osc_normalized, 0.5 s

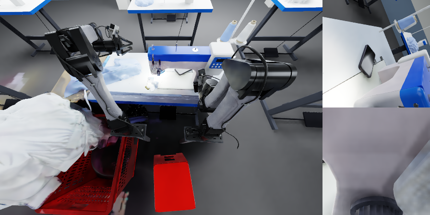R 354 -228 76, 96 -10 -25, 1 -93 38, 53. L 478 240 211, 41 -88 -23, -37 -40 84, 42. Camera -84 -2 561, 40 6 -91, 7 -100 -3

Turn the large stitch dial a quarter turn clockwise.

[-0.001, 0.004, 0.004, -0.001, -0.002, 0.004, -0.02, 0.000, 0.000, 0.000, 0.000, 0.000, 0.000, 0.09]
